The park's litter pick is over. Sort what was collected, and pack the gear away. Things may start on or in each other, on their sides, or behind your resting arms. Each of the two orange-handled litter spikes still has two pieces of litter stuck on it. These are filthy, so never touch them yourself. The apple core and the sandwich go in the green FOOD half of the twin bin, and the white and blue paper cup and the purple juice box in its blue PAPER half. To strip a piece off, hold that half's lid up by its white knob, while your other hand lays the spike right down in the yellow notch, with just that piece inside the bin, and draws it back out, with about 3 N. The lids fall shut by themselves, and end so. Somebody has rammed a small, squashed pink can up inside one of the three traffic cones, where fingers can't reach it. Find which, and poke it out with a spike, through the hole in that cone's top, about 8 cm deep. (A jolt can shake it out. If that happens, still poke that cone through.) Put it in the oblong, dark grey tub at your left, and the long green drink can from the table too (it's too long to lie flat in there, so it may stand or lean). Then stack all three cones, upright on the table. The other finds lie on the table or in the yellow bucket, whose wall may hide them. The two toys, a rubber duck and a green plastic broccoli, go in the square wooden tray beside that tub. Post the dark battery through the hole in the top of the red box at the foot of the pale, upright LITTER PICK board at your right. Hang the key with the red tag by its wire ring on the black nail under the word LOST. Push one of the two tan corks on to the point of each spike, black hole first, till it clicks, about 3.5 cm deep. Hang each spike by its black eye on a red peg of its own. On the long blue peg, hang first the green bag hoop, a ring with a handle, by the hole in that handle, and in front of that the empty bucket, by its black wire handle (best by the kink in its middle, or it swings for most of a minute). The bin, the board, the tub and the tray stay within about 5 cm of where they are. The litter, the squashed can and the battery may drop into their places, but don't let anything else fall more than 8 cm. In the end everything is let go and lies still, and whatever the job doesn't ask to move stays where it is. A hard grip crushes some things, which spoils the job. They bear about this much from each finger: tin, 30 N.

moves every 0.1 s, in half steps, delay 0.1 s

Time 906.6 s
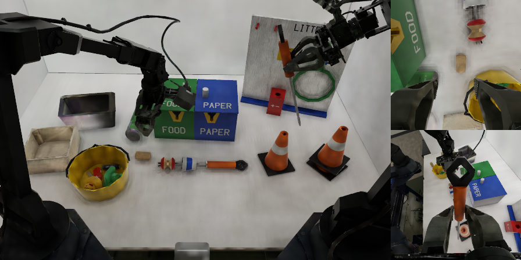C544 R554590396421561505520518596020 L467642398483599500508502600051

R476478521497508475490 L486590477501500518500
R480476517502504482490 L490566482501504516500
R476476521503510477490 L494538489499504510500
R469472525499518470490 L494518491499502504500
R459468529502522465490 L496512493
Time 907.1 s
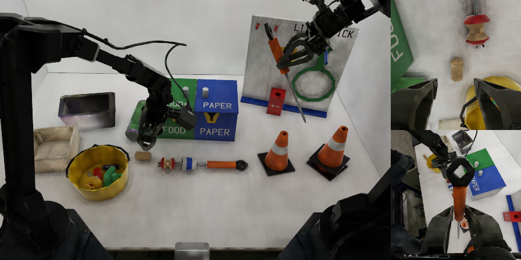C544 R550589398433574506531520593020 L465653395475597501508501600051

R453466529504524465490 L497510494
R455466534509528469490 L497510494
R455464534512532472490 L497510494
R455460534516534476490 L496508496
R453460535519536479490 L499506496
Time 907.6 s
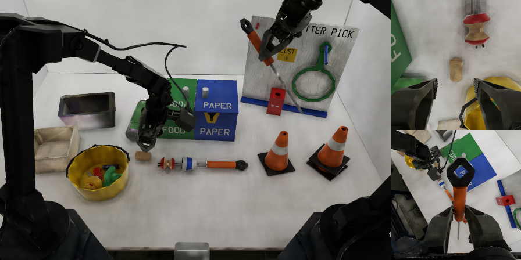C544 R541586402456589515555514582020 L465654395474597501508501600051

R450456535524536485490 L500504497
R452456536526538489490
R450456535530538493490
R450456535530538496490
R447456535531536500490
